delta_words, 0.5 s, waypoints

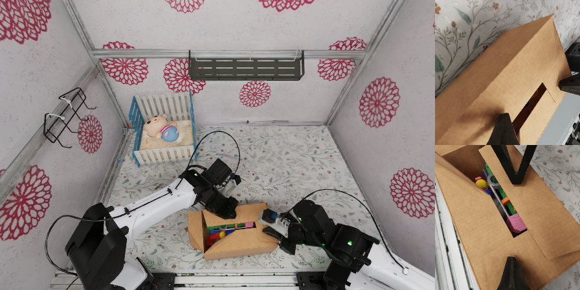R 152 676 193, -66 70 27, 37 -1 93, 0. L 46 677 246, 54 83 -12, 69 -52 -49, 0. Camera 803, -1 77 64, 100 1 0

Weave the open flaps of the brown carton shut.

R right 2 down 3 near 2 tipright 1 L left 4 down 3 near 5 tipleft 1
